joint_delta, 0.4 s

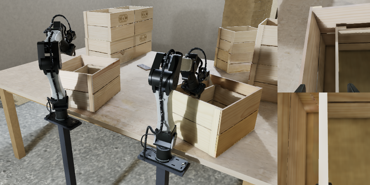R joints 5 79 61 -39 10 19, 355 -310 164, 57 -13 -81, -28 -96 -4, 7. L joints 42 64 71 -48 15 24, 267 490 291, 72 29 -63, 25 -95 -16, 47. Camera -781 -699 687, 77 50 -40, 55 -84 0

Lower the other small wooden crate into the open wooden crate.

R496509478529503487493 L500500500500500500501
